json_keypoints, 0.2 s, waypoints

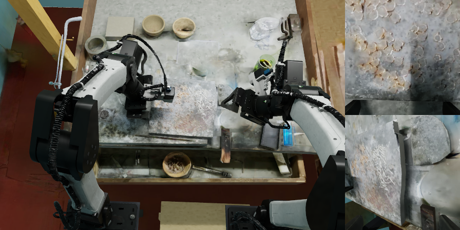R 310 -147 97, 22 57 -79, -11 -79 -60, 84. L 339 120 43, -1 -28 -96, -100 3 0, 92. Camera 20 26 804, 35 2 -94, 3 -100 0
{"right": {"points": [283.0, -215.3, 192.6, 315.7, -106.1, 128.6, 304.0, -188.3, 66.4]}, "left": {"points": [340.6, 154.1, 157.6, 283.4, 121.8, 42.8, 394.9, 118.3, 42.4]}}

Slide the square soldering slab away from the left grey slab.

{"right": {"points": [263.6, -223.2, 169.5, 306.5, -102.7, 143.5, 300.8, -162.3, 60.3]}, "left": {"points": [347.1, 118.0, 167.6, 290.5, 75.9, 55.6, 401.9, 67.5, 58.2]}}
